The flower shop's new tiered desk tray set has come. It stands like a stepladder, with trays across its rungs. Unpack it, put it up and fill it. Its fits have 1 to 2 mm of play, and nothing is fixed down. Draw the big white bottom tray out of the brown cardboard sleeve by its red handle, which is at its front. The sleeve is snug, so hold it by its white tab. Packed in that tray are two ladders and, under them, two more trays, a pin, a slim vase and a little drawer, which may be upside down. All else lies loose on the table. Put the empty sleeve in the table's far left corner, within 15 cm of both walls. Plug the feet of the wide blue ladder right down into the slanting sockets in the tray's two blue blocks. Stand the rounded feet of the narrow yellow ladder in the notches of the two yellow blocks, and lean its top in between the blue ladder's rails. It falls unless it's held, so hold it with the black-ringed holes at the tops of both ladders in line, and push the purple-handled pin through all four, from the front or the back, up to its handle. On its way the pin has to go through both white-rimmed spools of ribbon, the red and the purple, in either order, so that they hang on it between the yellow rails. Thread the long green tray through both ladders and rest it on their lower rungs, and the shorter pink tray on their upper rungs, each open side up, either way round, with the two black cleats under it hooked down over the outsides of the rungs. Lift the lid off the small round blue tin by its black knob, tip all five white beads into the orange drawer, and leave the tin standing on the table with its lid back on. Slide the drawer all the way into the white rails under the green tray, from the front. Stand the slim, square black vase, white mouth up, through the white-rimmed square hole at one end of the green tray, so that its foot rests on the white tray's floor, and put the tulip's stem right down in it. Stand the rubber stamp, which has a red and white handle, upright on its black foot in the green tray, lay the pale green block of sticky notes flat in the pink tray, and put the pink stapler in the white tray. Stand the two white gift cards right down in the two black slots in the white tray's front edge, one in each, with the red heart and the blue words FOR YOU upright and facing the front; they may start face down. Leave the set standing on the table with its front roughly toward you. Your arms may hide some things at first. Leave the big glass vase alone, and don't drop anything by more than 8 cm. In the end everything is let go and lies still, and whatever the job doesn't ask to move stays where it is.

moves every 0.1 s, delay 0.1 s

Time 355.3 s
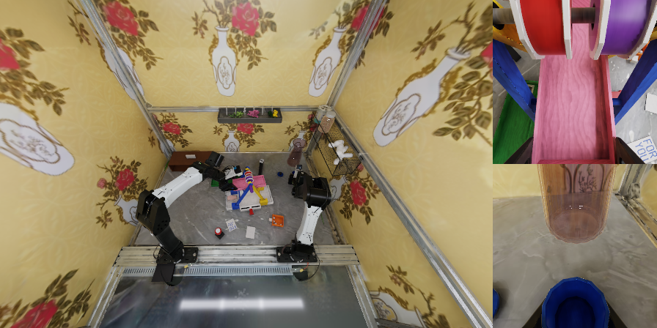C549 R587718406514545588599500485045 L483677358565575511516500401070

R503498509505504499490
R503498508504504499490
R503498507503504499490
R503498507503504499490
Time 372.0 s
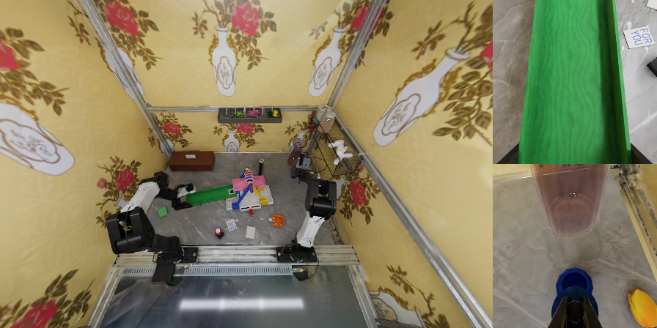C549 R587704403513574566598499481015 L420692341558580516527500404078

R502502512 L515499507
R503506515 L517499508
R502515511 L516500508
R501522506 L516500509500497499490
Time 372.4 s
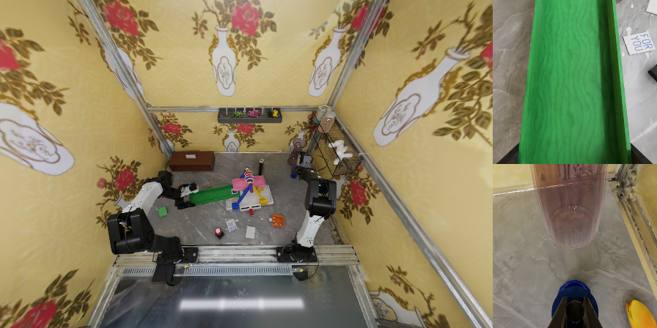C549 R587701407514572568598499481015 L426692342558580516525501403078

R500523502 L517500509500497499490
R500521501 L518499509500497499490
R500517502 L519499509
R501515502 L519498510500497499490
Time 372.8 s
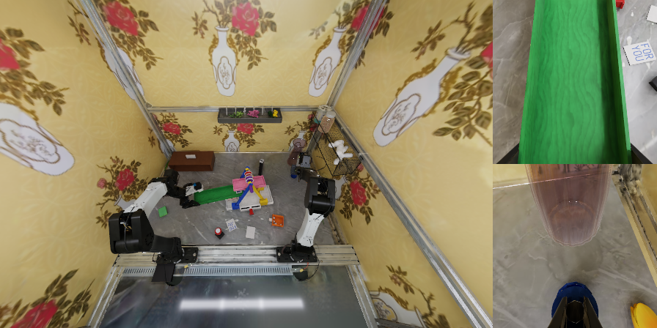C549 R587704407513573567598499481015 L432692343559579515524500403078

R501515501 L519499510500497499490
R500516500 L518499510500497500490
R500515500 L511500509501497500490
R500516500 L509500509501497501490
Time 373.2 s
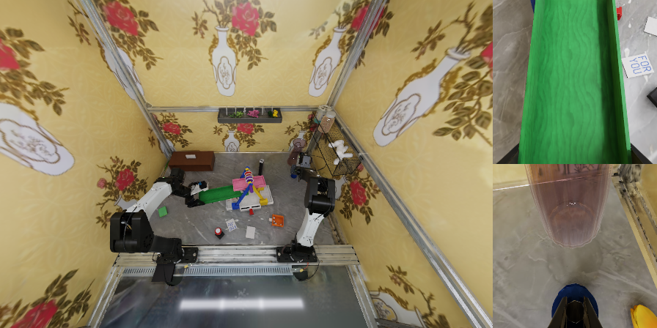C549 R588704407513573567598499481015 L439692344560579514524499403078

R500515499 L508501509501497501490
R499510498 L510501508
R500504499 L507501508501497502490
L505502508501497502490
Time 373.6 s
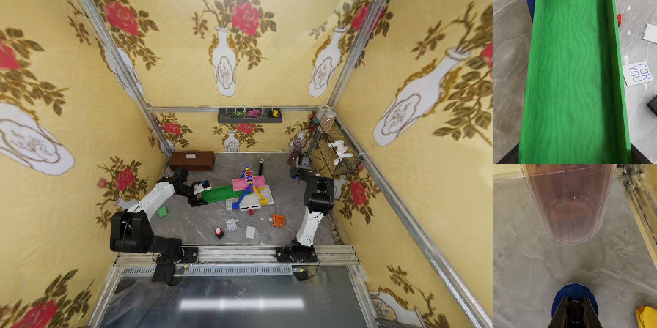C549 R587708407513574566598499481015 L442691345561578514524499403078

L505502508501498502490
L505503507501498502490
L505503507501499503490
L503503507501498503490
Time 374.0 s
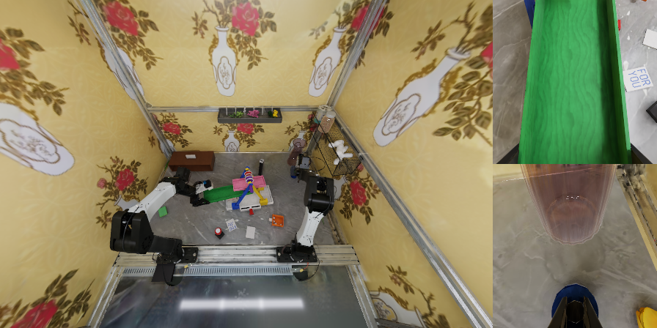C549 R587708407513574566598499481015 L445691345562578514524498403078

L500504507501498503490
L498504506501498503490
L497504506501499503490
L498504506501499503490
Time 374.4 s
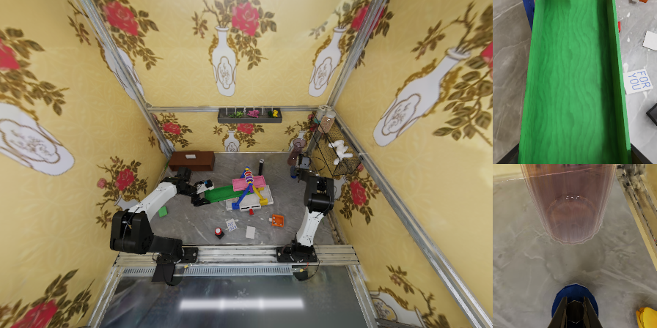C549 R587708407513574566598499481015 L445691345561578514524498403078

L498504506501499503490
L498504506501499503490
L498503506
L498501505
L499499503
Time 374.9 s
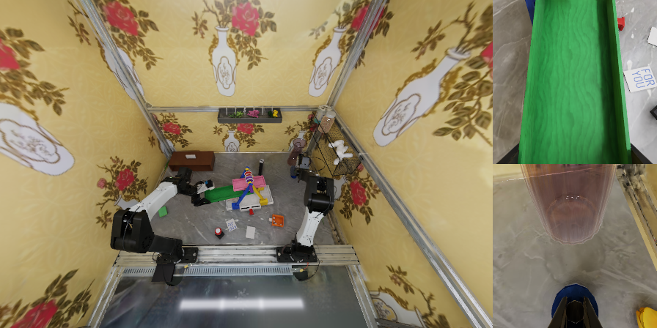C549 R587708407513574566598499481015 L445692346559579514525499403078

L500498502
L500497502
L501497502
L501497501
L500498501
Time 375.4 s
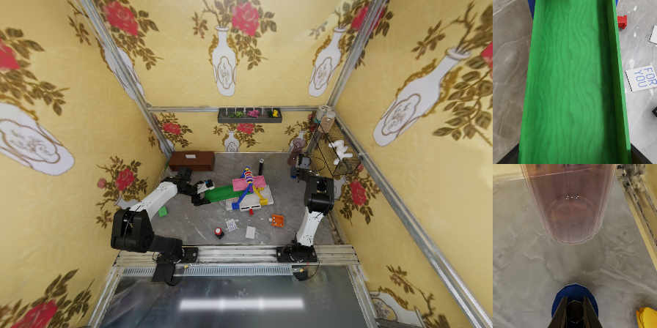C549 R587708407513574566598499481015 L445692347559579515525500403078

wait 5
R500500501 L503500501
R500501502 L505500502500499499490
R500500504 L507500503
R501500505 L508500503
